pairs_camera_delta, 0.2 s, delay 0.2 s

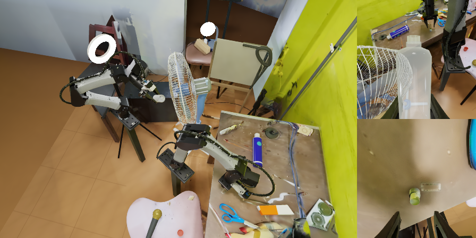R 245 328 1068, -2 53 85, -74 56 -37, 46. L -112 -108 1108, 75 65 11, -62 75 -24, 37. Camera 1127, 0 -53 -85

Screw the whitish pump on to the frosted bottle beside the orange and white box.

R: position x=+7 y=+5 z=+0 rotation rx=-0.1 ry=-0.1 rz=-0.6 grip=-1 | L: position x=+0 y=+0 z=+0 grip=-37
